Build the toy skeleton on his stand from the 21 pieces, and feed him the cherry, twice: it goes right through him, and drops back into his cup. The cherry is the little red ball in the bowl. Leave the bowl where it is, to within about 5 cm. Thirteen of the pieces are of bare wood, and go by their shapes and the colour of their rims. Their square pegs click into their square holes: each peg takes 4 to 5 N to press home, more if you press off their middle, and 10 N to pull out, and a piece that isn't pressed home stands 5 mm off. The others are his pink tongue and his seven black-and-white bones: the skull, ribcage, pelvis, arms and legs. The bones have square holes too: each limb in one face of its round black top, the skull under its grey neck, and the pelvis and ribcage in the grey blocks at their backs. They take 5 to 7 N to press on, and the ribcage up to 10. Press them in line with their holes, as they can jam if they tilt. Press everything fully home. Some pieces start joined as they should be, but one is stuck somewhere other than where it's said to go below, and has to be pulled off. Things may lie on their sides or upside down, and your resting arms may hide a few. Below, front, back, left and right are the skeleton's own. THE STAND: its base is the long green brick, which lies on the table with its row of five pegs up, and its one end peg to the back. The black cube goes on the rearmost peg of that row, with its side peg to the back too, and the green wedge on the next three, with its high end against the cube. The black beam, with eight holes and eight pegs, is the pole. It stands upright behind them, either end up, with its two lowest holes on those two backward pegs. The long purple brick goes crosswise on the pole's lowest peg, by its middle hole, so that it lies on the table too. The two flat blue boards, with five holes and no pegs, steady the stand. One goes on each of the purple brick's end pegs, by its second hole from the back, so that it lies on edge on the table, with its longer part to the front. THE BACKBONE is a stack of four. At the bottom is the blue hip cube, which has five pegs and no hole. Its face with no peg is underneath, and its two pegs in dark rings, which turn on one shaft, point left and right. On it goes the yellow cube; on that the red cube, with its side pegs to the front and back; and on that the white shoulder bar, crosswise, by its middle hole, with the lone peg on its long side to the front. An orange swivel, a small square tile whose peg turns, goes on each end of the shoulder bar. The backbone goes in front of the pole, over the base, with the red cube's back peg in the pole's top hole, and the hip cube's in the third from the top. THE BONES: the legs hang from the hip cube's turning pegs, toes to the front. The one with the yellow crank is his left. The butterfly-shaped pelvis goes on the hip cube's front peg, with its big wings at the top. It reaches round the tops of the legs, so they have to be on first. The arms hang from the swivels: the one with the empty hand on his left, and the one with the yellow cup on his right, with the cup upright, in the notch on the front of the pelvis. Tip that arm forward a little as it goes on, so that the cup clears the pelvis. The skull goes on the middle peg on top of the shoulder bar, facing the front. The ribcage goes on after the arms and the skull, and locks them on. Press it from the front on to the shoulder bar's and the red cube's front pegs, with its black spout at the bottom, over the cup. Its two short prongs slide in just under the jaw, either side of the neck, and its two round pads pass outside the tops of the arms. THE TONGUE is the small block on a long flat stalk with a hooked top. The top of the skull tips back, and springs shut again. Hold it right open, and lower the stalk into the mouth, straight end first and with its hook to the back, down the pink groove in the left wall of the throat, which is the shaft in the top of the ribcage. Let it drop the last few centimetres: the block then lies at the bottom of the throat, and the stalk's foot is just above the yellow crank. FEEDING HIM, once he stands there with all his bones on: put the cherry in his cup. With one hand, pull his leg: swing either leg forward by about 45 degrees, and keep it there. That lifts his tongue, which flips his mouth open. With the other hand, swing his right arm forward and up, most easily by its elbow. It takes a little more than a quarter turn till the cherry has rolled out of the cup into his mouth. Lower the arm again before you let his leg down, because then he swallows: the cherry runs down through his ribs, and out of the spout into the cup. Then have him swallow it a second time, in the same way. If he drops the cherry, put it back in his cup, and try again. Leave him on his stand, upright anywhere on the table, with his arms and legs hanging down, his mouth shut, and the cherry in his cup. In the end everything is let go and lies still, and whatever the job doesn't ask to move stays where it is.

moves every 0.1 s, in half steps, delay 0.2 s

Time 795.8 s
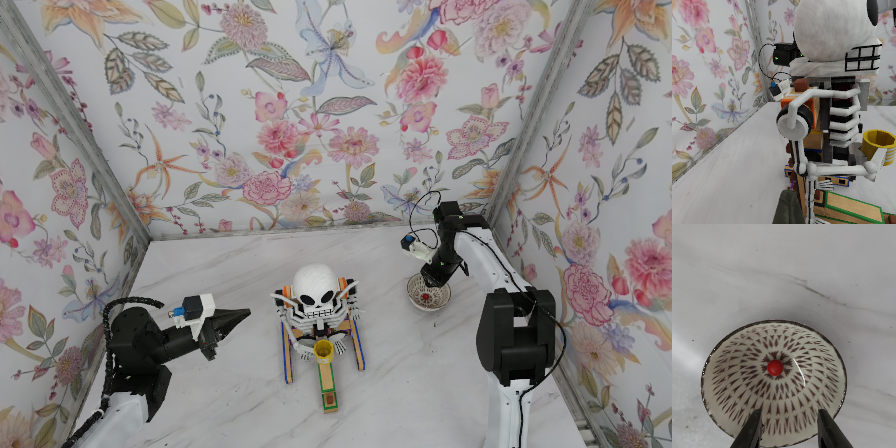C546 R562694384488597521567492574034 L457657341589505545545505411000

R496536474483500509500 L509482517502510494500
R496536474483500509500 L513480515508508497500
R496536474483500509500 L517490517508508499500
R496536474483500509500 L517492515506508498500
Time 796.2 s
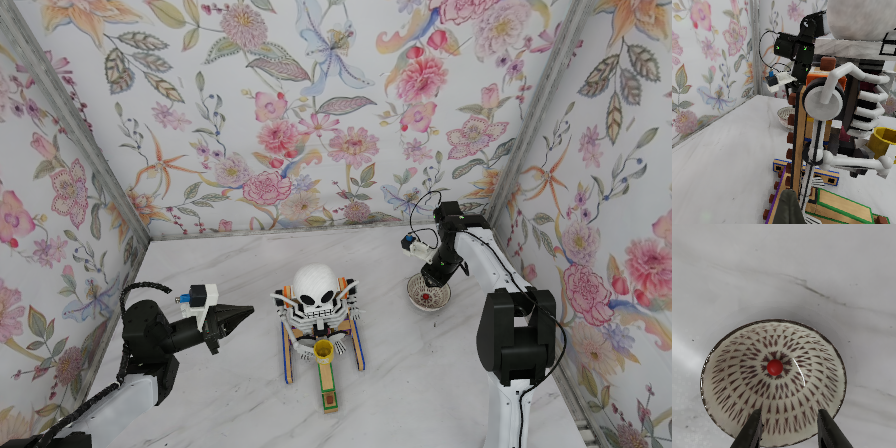C546 R562694384488597521567492574034 L457660345591504542542495410000

R498534474483500509500 L519490513508508499500
R499524480488500507500 L518486507510506501500
R499510486494500504500 L516486507510506501500
R497502490 L518486507510506501500
